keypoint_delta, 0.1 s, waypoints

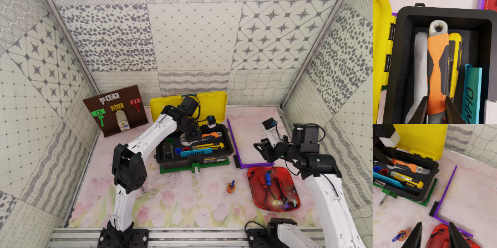R 276 624 391, -38 64 67, 87 0 49, 36. L 45 722 498, 47 87 16, 23 6 -97, 23. Camera 895, -2 78 62, 100 2 0

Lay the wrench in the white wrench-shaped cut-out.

R500500500504500503496499499 L501519514493498524503501479
